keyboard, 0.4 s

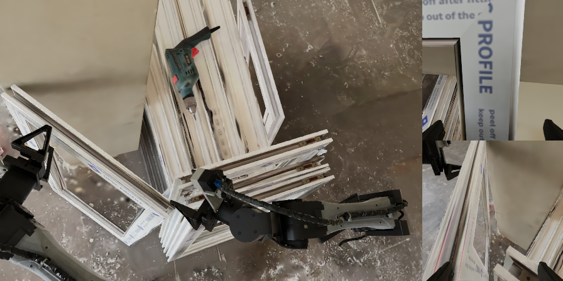R 118 706 93, -76 47 45, 55 11 83, 80. L -174 734 186, 35 24 90, 13 -97 21, 93. Camera 1611, 23 94 27, 97 -24 0

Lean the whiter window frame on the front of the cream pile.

R> a4 f1 s2 x1 L> a2 f1 w3
